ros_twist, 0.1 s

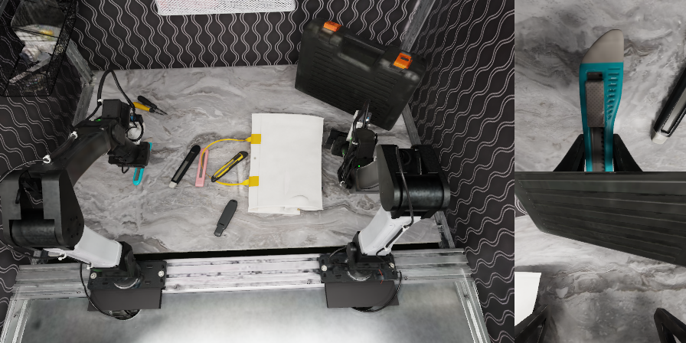R 393 -329 65, 90 -10 -43, -18 -97 -16, 95. L 312 296 78, 25 -1 -97, -7 -100 -1, 27. Camera -163 -41 885, 47 -1 -88, -3 -100 -1

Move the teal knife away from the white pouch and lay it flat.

right_twist: {linear: {x: 0.000, y: 0.000, z: 0.000}, angular: {x: 0.00, y: 0.00, z: 0.00}}
right_gripper: {position: 0.095}
left_twist: {linear: {x: 0.019, y: 0.012, z: -0.117}, angular: {x: 0.02, y: -0.02, z: 0.00}}
left_gripper: {position: 0.011}
